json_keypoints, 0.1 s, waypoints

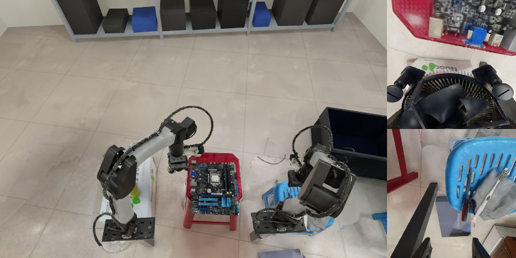R 152 -425 475, -6 1 -100, -2 -100 -1, 44. L 257 101 562, 0 3 -100, -99 -11 0, 88. Camera -162 30 1423, 56 0 -83, -4 -100 -2
{"right": {"points": [158.8, -426.1, 594.5, 152.3, -392.9, 474.9, 151.1, -457.3, 474.5]}, "left": {"points": [258.0, 96.9, 682.3, 203.9, 94.6, 562.5, 310.9, 106.6, 562.3]}}

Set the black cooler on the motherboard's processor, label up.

{"right": {"points": [147.2, -434.3, 568.8, 139.8, -404.2, 448.7, 139.7, -467.0, 449.4]}, "left": {"points": [246.7, 71.6, 692.4, 195.6, 65.7, 572.7, 296.0, 79.4, 572.1]}}
